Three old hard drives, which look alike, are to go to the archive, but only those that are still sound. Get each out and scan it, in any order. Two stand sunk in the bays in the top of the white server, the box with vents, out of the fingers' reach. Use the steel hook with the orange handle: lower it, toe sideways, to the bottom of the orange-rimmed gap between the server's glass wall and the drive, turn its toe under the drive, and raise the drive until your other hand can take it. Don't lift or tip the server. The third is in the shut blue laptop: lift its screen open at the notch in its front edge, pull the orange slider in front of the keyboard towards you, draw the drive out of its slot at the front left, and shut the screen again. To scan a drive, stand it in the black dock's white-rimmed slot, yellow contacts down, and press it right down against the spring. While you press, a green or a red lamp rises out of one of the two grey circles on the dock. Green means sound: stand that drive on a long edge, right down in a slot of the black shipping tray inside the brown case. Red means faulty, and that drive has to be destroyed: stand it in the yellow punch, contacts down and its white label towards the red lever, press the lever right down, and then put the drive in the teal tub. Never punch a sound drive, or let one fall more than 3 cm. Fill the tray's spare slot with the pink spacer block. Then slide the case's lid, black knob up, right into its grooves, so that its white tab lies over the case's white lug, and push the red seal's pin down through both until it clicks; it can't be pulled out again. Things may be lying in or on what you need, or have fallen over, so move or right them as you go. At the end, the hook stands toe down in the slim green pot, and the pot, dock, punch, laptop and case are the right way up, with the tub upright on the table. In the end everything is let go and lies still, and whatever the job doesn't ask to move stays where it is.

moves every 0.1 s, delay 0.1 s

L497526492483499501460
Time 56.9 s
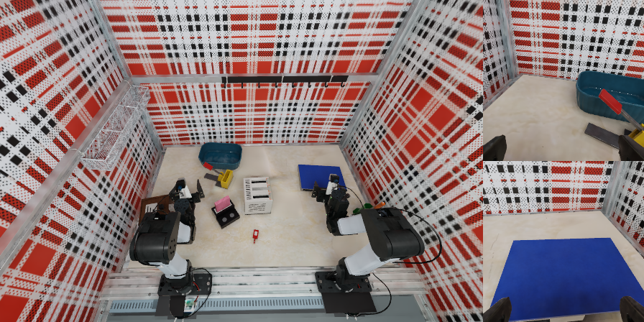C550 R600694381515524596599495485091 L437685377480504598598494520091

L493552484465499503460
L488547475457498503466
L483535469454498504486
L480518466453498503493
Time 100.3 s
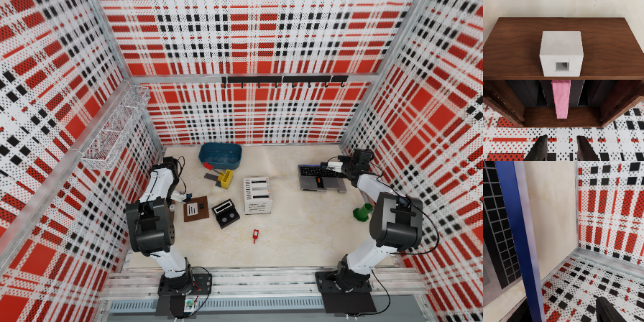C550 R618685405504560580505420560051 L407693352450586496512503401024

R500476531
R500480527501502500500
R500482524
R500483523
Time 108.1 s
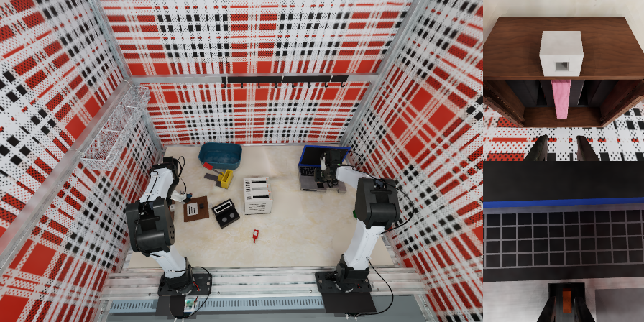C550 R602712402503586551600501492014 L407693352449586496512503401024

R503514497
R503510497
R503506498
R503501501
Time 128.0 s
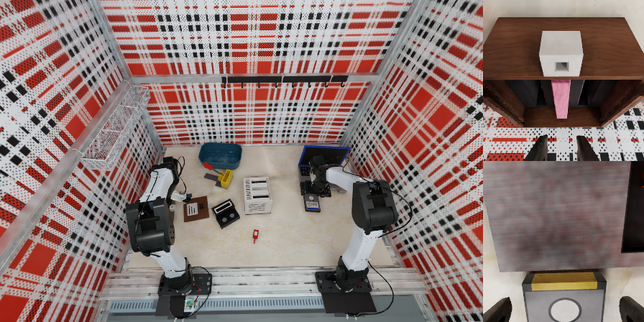C550 R587716377501598518600500492090 L407693352449586496512502401024

R500504502
R500507505501500500500
R500510504
R500511502500500500500
R501508500
R501507497
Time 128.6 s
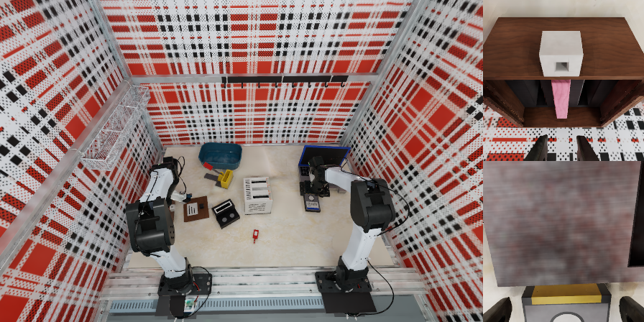C550 R587718379501598519600501492090 L407693352449586496512502401024

R501504496
R501503496
R501503496
R501503495
R501503495499500500460
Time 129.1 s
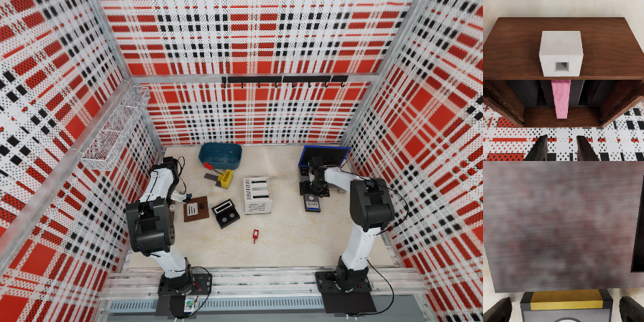C550 R587719379501598519600501492090 L407693352449586496512502401024

R500503495499500500460
R500502497499500500460
R500502497499500500460
R500502497499500500460
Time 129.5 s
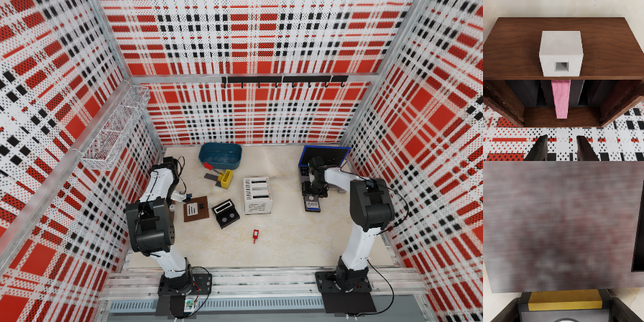C550 R587719379501598518600500492070 L407693352449586496512502401024

R500502497499500500460
R500491493498500500490
R501480489496500500490
R500471493498500500490
R500462500500500500490
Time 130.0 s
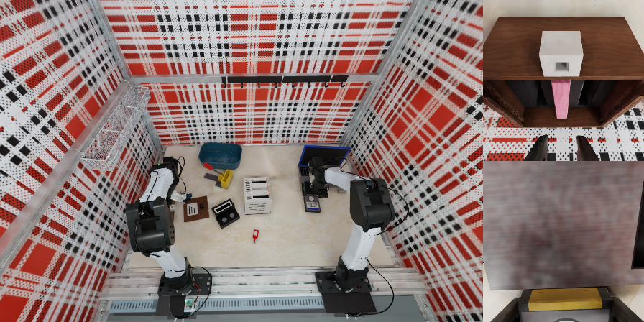C550 R587719379501598518600500492070 L407693352449586496512502401024

R499463507504500500490
R499467512506500500490
R499474509505500500490
R499478508505500500490
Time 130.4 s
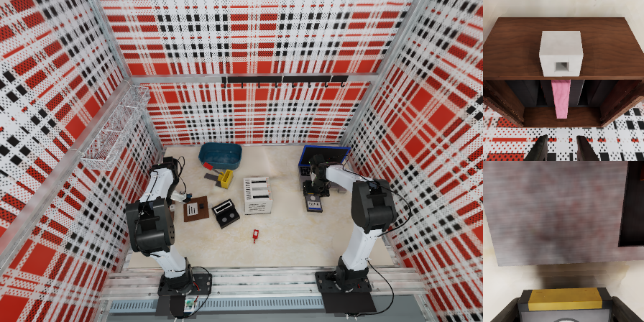C550 R587715376502599514600500492070 L407693352449586496512502401024

R499479509505500500490
R499479510506500500490
R499481510506500500490
R499486507504500500490
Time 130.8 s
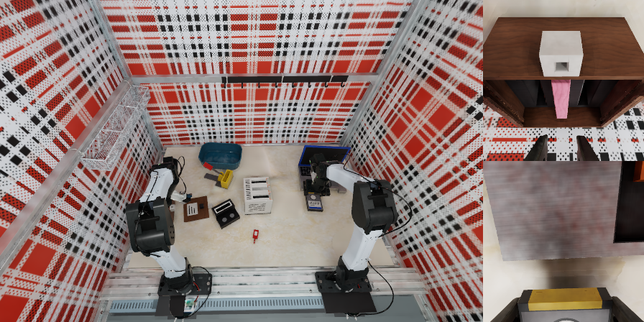C550 R587712377501599515600500492070 L407693352449586496512502401024

R500494503
hold
R500503498
R500503499
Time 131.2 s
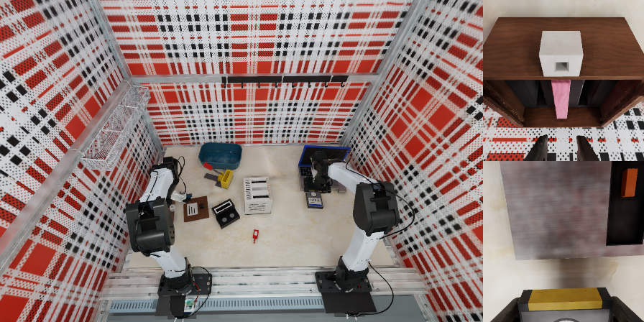C550 R587709379501598518600500492070 L407693352449586496512502401024

R501503500
R501503500
R501503500
R500503500
R500503500
R500502500
R500502500
R489496493498500505490 L512499503505503498514
R478490487497499509490 L524499506510505497514
R464476481497498514490 L543495505515511495508
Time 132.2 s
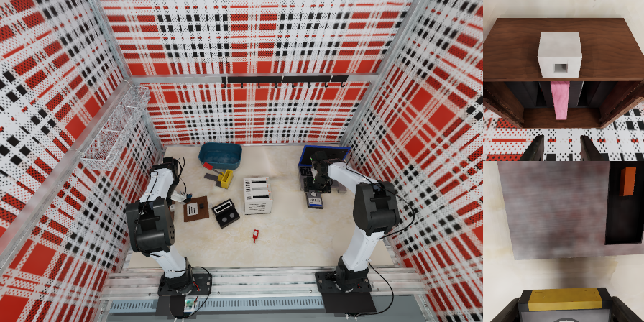C550 R587709378501598518600500491070 L407694352450586496512502401029

R452462478499497518490 L559489507521515493500
R444446479502495521490 L571485507525519491500
R441438481503495523490 L578484507526520489500
R445442483502495521490 L582485508526522487500
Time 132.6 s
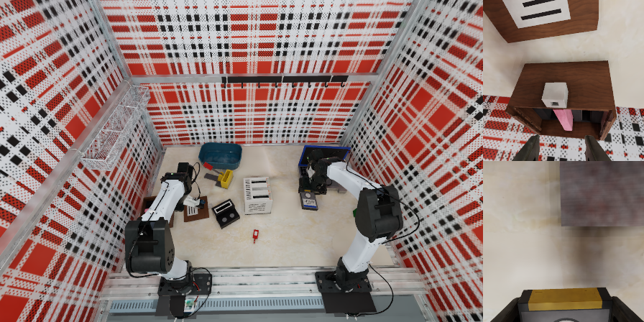C550 R575700373488598516599513494070 L426692351456588519492517402037

R450450483501495519490 L584485509526522486500
R462463484500495515490 L586484509526523484500
R471470487500496512490 L588481509526524482500
R481479491500497509490 L590478509525525480500
